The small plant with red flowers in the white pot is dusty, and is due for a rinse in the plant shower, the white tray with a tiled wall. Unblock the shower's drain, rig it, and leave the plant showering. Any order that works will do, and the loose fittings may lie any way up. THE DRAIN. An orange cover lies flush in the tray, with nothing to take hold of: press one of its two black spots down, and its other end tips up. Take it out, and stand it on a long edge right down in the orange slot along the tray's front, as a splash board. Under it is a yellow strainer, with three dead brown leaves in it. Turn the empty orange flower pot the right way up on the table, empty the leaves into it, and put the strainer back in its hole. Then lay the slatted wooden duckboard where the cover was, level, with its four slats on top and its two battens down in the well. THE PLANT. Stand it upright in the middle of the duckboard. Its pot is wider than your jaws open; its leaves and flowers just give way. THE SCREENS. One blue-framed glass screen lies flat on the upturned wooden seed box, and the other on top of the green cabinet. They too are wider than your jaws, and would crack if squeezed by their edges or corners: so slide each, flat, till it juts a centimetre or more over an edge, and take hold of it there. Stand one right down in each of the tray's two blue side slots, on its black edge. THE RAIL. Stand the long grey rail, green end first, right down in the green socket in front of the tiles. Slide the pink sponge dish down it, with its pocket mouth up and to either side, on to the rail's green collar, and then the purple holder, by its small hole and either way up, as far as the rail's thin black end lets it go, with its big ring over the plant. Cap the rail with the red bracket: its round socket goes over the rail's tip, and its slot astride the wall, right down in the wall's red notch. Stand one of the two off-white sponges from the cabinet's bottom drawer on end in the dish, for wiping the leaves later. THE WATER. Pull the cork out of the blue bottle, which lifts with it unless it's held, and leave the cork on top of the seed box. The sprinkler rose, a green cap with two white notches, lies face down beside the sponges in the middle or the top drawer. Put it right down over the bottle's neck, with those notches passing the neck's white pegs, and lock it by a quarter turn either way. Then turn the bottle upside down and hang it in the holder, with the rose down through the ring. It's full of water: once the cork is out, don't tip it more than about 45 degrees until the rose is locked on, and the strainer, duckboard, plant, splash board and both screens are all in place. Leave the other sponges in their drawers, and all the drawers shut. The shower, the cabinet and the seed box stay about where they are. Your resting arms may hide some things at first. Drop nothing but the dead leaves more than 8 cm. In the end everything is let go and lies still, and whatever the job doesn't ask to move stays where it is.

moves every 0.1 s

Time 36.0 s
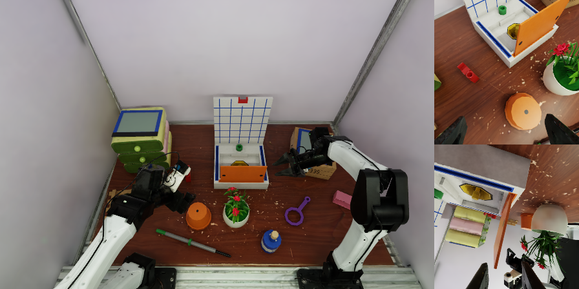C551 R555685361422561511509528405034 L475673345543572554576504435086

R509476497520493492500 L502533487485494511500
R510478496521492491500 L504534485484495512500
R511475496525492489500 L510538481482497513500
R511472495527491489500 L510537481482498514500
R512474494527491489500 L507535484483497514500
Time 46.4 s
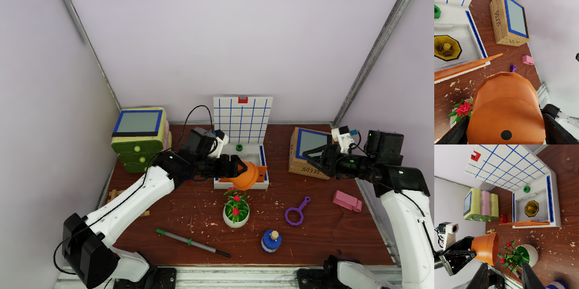C551 R570644353436545562558582500034 L519652352574562527567437462078

R486494492478504516500 L544461496511502466490
R484493491477504517500 L540454492512502464490
R483492489477504518500 L533445491514501462490
R483491489477504518500 L528438490515501460490
R484491488476504518500 L521437488515501460490
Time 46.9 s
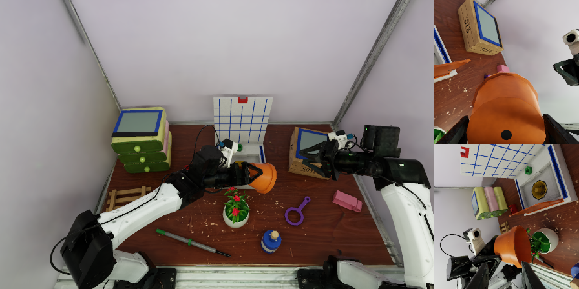C551 R565642349431548555541588475034 L531652348589536529545420461078

R485490488476504519500 L515437487515501460490
R485490487476504519500 L509438484514501460490
R485491487476503519500 L504437482514501460490
R486490487478503517500 L502449483512502466490
R487491489481502515500 L501460485510502472490
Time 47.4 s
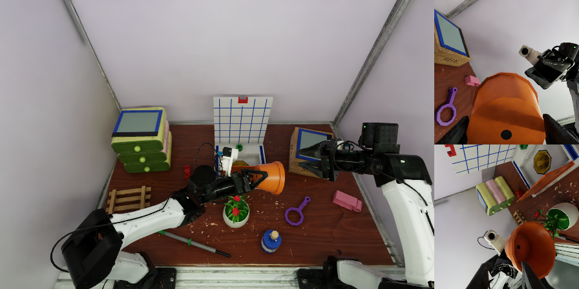C551 R560639345426547549522585452034 L535646342595505529518412457078

R489492490484502513500 L500472488507502479490
R491494492487501511500 L500479490506501484490
R491493491486501512500 L499478493506501488490
R490493490484502512500 L498476496506500490490
R491493490485502511500 L498477498506500491490
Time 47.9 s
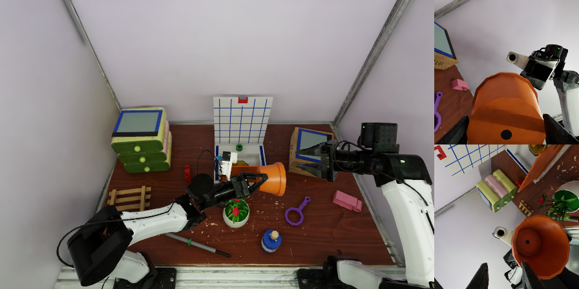C551 R557638342423545545509578438034 L535644339596492528506410456078

R490494490487501510500 L498480498506500493490
R489494490489500510500 L499483498505500494490
R487495490490500509500 L499485498505500495490
R489495491493499508500 L499487498504500496490
R492497493496499506500 L500491498503500497490
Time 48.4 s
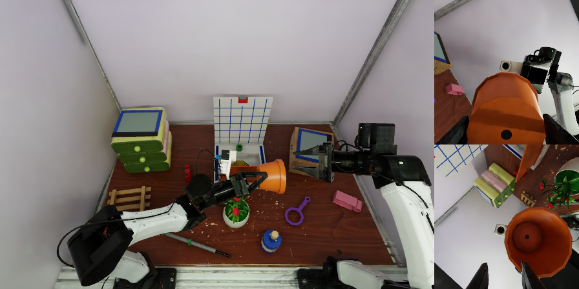C551 R553636338420544541500568427034 L535640339595486528501412453078

R495499496498499505500 L500494499
R496500497499498503500 L500496499
R496500497499498503500
R496500497500497503500
R496500497500498502500
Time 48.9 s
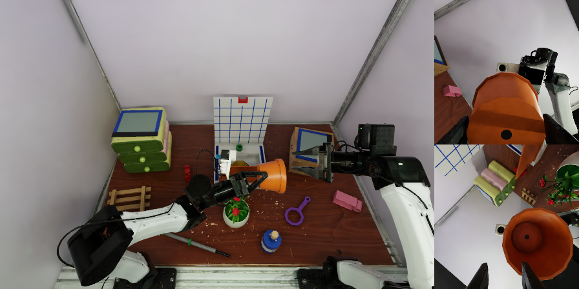C551 R552636338419542540498567426034 L535639339595485528500412452078

R497500498
R499499498
hold
hold
hold
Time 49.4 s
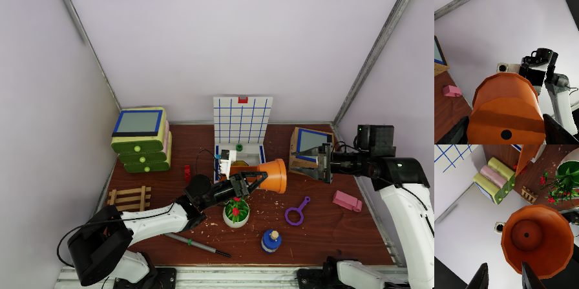C551 R551635337418541539498567426034 L535639339595485528500412452078

hold
R495504506496501500500
R489508512493502500500
R490508512493502500500
R490511515492503499500
R492512515493503499500
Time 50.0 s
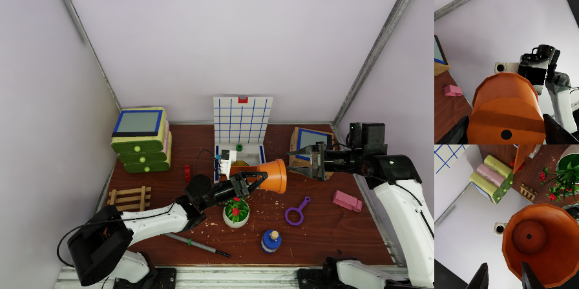C551 R547636339417542536498563422034 L535640339595485528501412452078

R490512514493502499500
R494510512495502499500 L500498500
R495509511496503498500 L500498500
R495508510497503498500 L500498500
R494509510497502498500 L500498500
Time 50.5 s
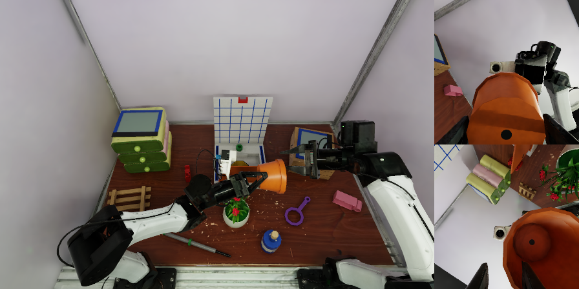C551 R544638340416543534498560420034 L535640339595485528501412452078

R496508509498502498500 L500498500
R496509509498502498500
R495510507498502498500
R495509506498501498500
R497508506498502498500
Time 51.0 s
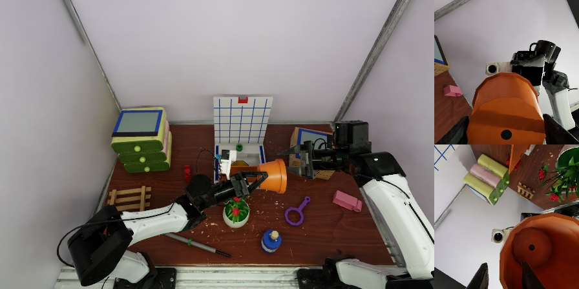C551 R542639341416544533499558419034 L535639339595485528501412452078

R499506507
R500506507499502498500
R500506506
R500506506
R500506506
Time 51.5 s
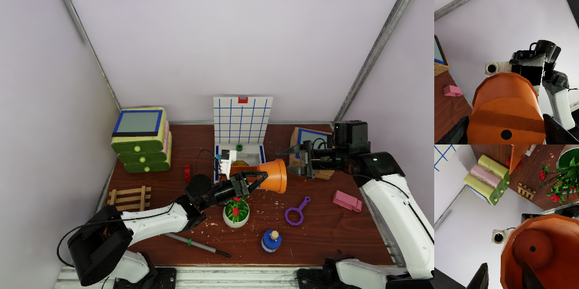C551 R542640341417544533498558419034 L535639339595485528501412452078

R500505505
R500503503
hold
hold
hold
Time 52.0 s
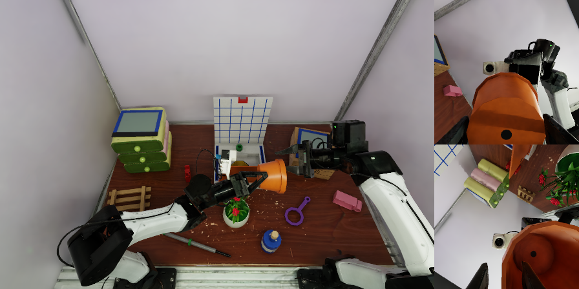C551 R542641342418545534498558418034 L535639339595485528501412452078

R500499500500500501467
R500499500500500501466
R500500500500500501487
R501501498498500500492
R501502497497500500492 L500502498
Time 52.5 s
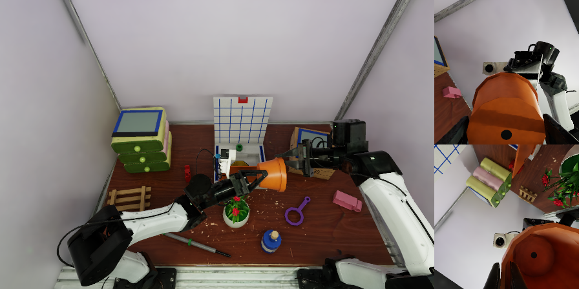C551 R542641343417544535498560420009 L535639340594484529500412453078

R501502497497500500492 L500502498
R501502497497500500492 L500502498
R501502497497500500492 L500502498
R500502497497500500492 L500502498
R500502496 L500502498
R500502497 L500502498
R500502497 L500502498
R500502497 L500502498
R500502497 L500502499
R500502497 L500502499
R500501498 L500502499
R500501498 L500502499
R500501498
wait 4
L500501499501501501514
L500501499501501501511
L500500499501500500509
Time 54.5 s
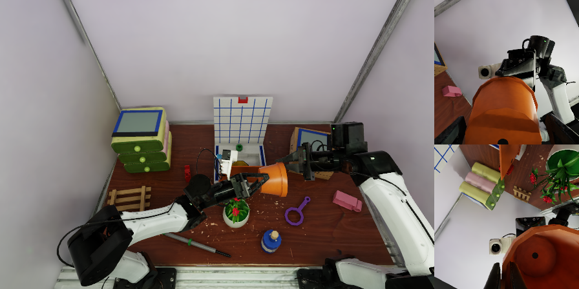C551 R542643340418549530497549413008 L535638337596484525499415447087

R499491508509499501493 L499502505495498499500
R499489510513498501493 L499503507492497499500
R498489510513498501493 L499503508492497499500
R498489510513498501493 L485506501492498499500
R498490509511498501493 L472509496493499500500
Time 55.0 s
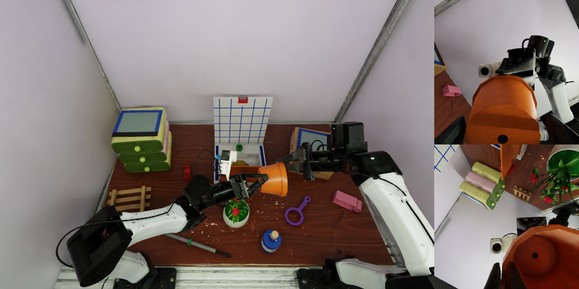C551 R542642340418547532498552415008 L533639337595484526500414449087

R499492507508499501493 L472508495495499500500
R499495504505499500493 L472508499500498505500
R499497502 L473514502503497511500
R508511497502500495493 L472520506505495516500
R517523492503499489493 L476519507506495518500
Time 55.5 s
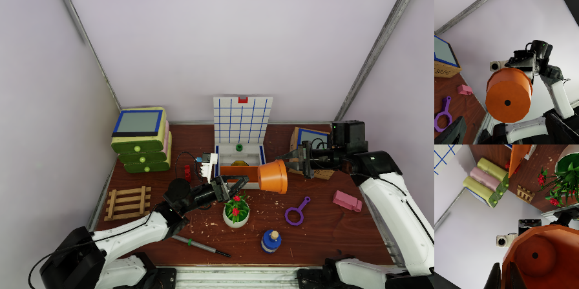C551 R542642342418546533500559419008 L520640338594488532508417446087

R524535487503499484493 L480520508506495519500
R521532487500500486493 L488520506503497516500
R524534484500499483493 L482516507505497516500
R527535483501499479493 L475510509508496516500
R525533484500500480493 L476504508508497514500
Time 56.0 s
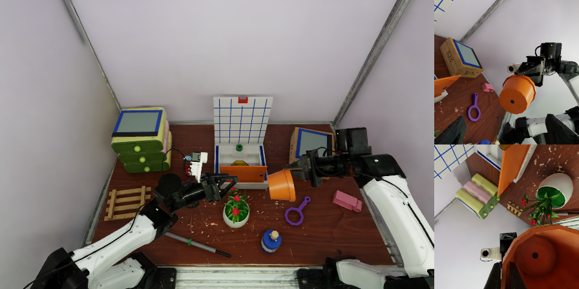C551 R551652340426557535512563423008 L510644341592502539527425440087

R529536482500499477493 L473500508510497514500
R532538481500499475493 L470500509511497516500
R529533483499500479493 L475499509509497513500
R531535482499499477493 L473498508510497514500
R534536482500499475493 L471499508511497515500
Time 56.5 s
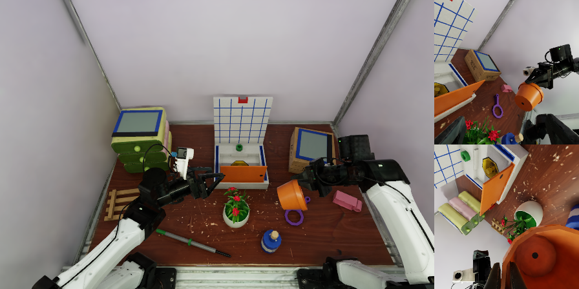C551 R561661336440572536529561426008 L499643346588510547543439434087

R529532483499499478493 L475499508509497513500
R532533482499499477493 L474497508510497513500
R535534482499499476493 L473497508511497515500
R532531483498500479493 L476497508510497513500
R535533482498500477493 L474496508511496514500
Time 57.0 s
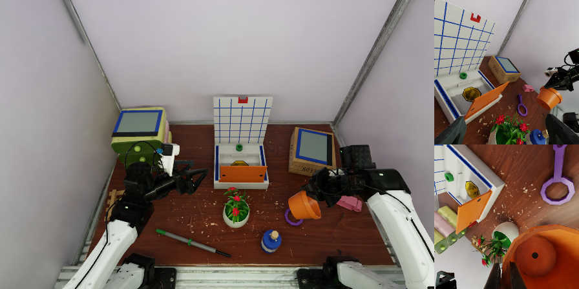C551 R572671332458582538544555429008 L487643351581516557557455431087

R537534483499499476493 L472496508512497515500
R533530484498500479493 L475495508510497512500
R535530486499500477493 L473494507511497513500
R538530487501499475493 L472494507511496515500
R534527488500500478493 L475493506510497513500
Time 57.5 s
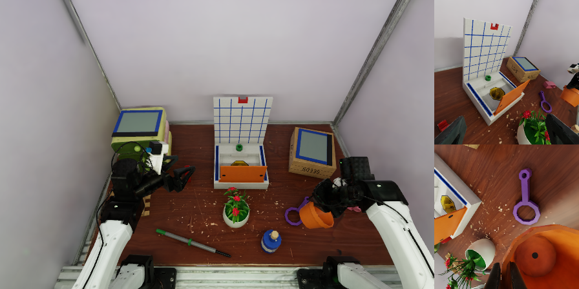C551 R583681328476589538558544431008 L474643355572521567570475433087

R537527488501500477493 L473492507511496514500
R539527489502500475493 L470493508512496515500
R535524489501500478493 L475493507509497512500
R536523488501500476493 L473491508508496512500
R539522490501500474493 L470491509507495512500
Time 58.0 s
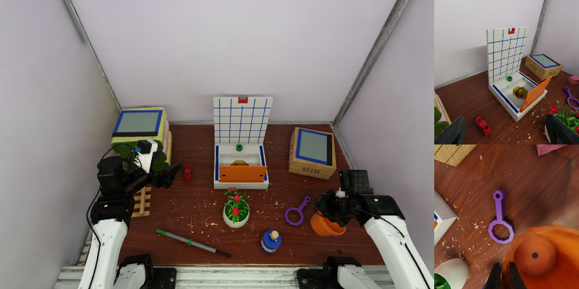C551 R592689325493591541567534434008 L464642358563521574577493437087

R534520490500501478493 L473494509505495509500
R536519489500501476493 L486496505503499505500
R538518490502500474493 L499498501501502502500
R533515490501501478493 L501497500
R531514490501501478493 L501497501
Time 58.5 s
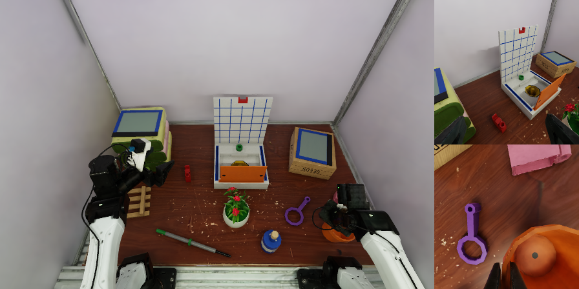C551 R603696321514589544576518438008 L458641360557522579581503441087

R529512493501501480493 L501497501
R527514492500501480493 L501497501
R523512492499502484493 L500497501
R519510493499502487493 L500497500
R516509494499503490493
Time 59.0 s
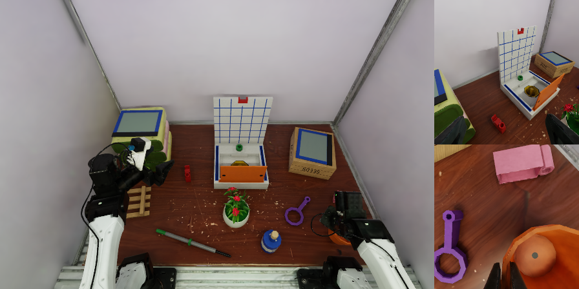C551 R608701320525586545579509439008 L458640361558522578580503440087

R514509493499503491493
R513509493498503492493
R512509493498503492493
R512509493498503492493
R512506493498503493493
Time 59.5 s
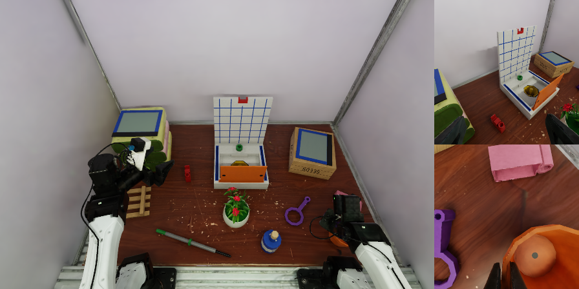C551 R609704319528585545579506440008 L458640360559522578580502440087

R511503494498503493493
R510501495498503494493
R510501494498504494493
R510500494498504494493
R510500494498504494493
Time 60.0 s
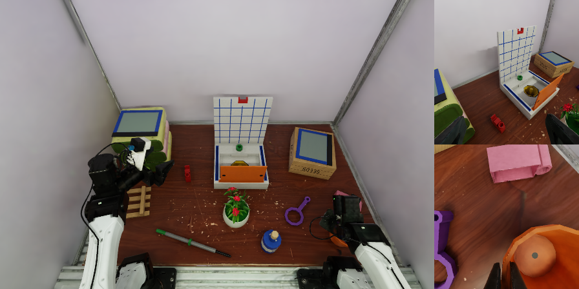C551 R610704319529584545579505439008 L458640360559522578580502440087

R509501494498503495493
R506502494498503497493
R504502495498502498493
R502502496
R501501497
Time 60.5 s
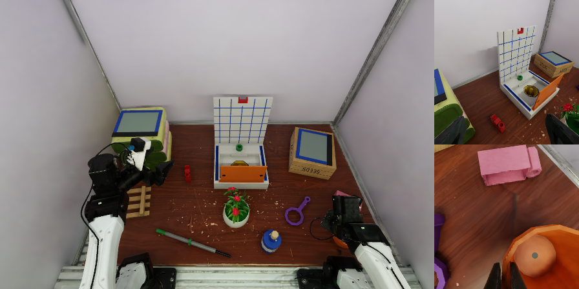C551 R612704318534584543578501437008 L458640360559522578580502440087

R500501498
hold
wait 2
R500503501500500502493
R500506501500500504493
R499506502500500504493
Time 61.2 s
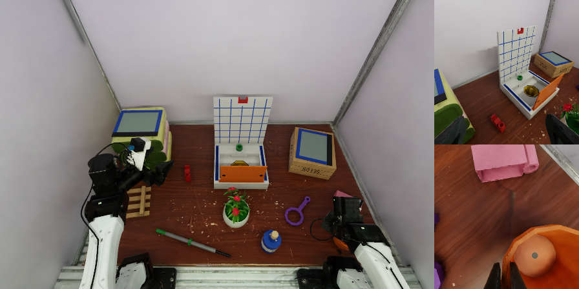C551 R613705316534585541577500436008 L458640360559522578580502440087

R498505504501499504493
R497505507502497504493
R497505507502497503493
R497505507502497503493
R496504507502497502493
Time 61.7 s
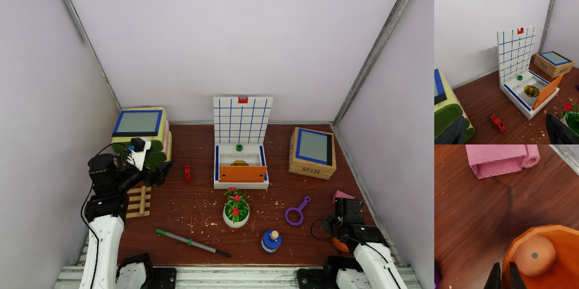C551 R613707316532586541576502435008 L458640360559522578580502440087

R496505507502497502493
R496507506502497502493
R500500500500500500493
hold
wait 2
R500500500500500500515
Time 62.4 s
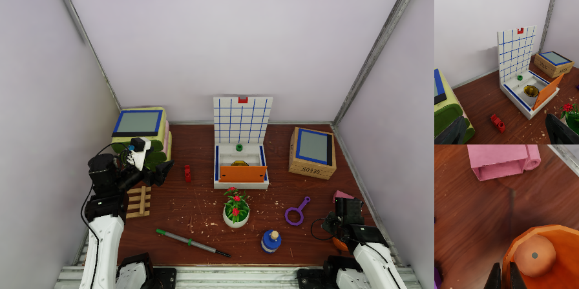C551 R613707317533585541576502436009 L458640360559522578580502440087

R500500500500500500515
R500500500500500500513
hold
hold
hold
R494487493
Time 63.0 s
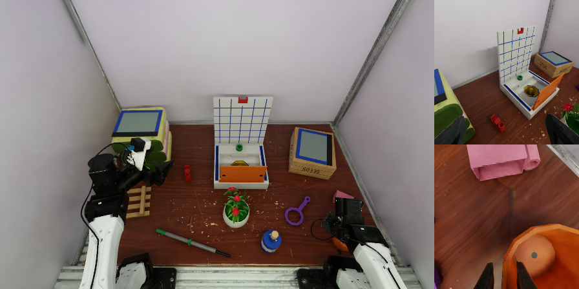C551 R613707316533585541576502435023 L458640360559522578580502440087

R489473486499500500500
R483466494499494501500
R481463506501489502500
R479476517500484503500
R475485525499480503500
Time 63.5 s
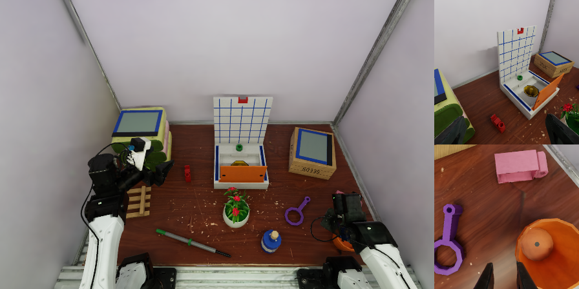C551 R607697318527585545583503444023 L458640360559522578580502440087

R478490524500482503500
R475487531504478504500
R473483536507475505500
R468481541508471506500
R465480544508468506500
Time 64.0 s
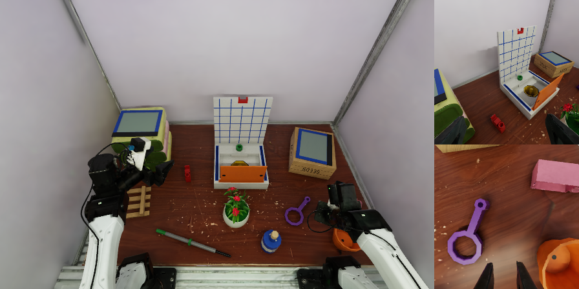C551 R600696328512587547594505467023 L458640360559522578580502440087

R463481543508468506500
R462481543509467506500
R460480542510468506505
R459478543511468507505
R459477543511468507500
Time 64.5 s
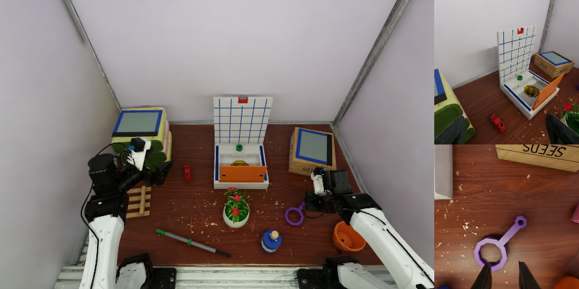C551 R590695341494587549600509497027 L458640360559522578580502440087

R459478542510468507500
R459478542511468507500
R458479542511468507500
R458480542511468508500
R458480542511467508500
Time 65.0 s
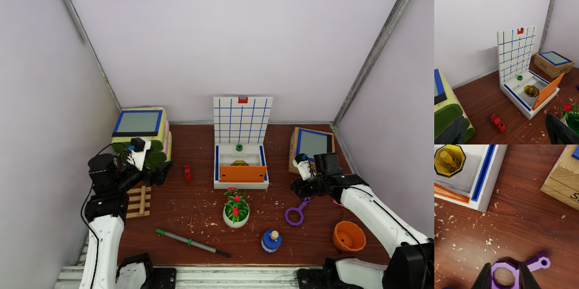C551 R577693358471584546593514533027 L458640360559522578580502440087

R459482543511468509505
R460483543511468509505
R462486543511468510500
R463488544512468510500
R465491542512468510500
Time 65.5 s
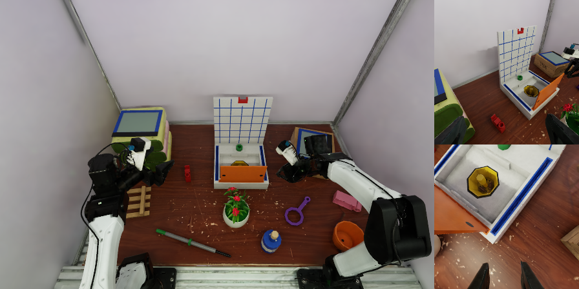C551 R564692375451579537575517563032 L458640360558522578580502440087

R467494541512468510500
R468498537512469510500
R470501534511469510500
R470505527510470510500
R470507523510470510500
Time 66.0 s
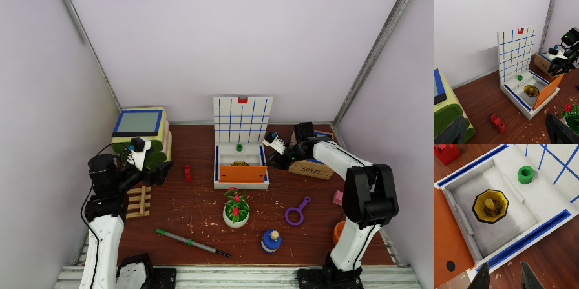C551 R554695390437573527552514584032 L458640360558522578580502440087

R469509515509470510500
R468510510509470510500
R466510505509471510500
R463509499509473510500
R467505495507478509500
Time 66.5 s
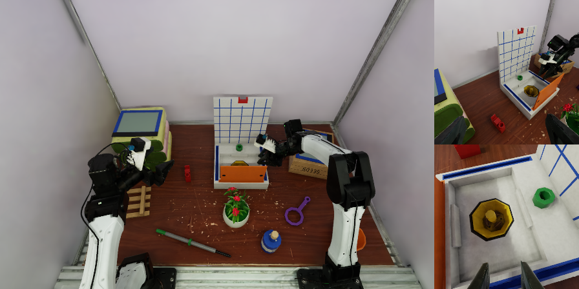C551 R543701397427567512521505598032 L458640360558522578580502440087

R471503493505482508500
R476501494503486508500
R478502495502489507500
R479503494500490507500
R481503495500491507500
